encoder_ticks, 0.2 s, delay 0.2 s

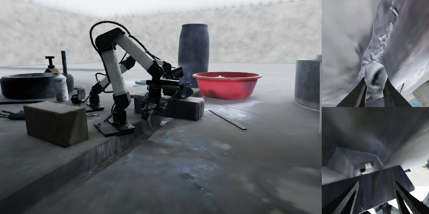R joints -32 76 33 -55 -38 107, 182 -222 123, 24 57 -79, -66 69 30, 73. L joints -16 143 122 -50 11 -74, 529 51 96, 25 -26 -93, 78 -51 36, 30. Camera -331 -1163 394, 50 84 -23, 86 -51 -1
1682,2909,2426,1427,1619,3266,73,1871,3670,3433,1475,2170,1212,30

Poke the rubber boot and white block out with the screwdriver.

1682,2909,2426,1427,1619,3266,74,1906,3663,3442,1481,2155,1230,0
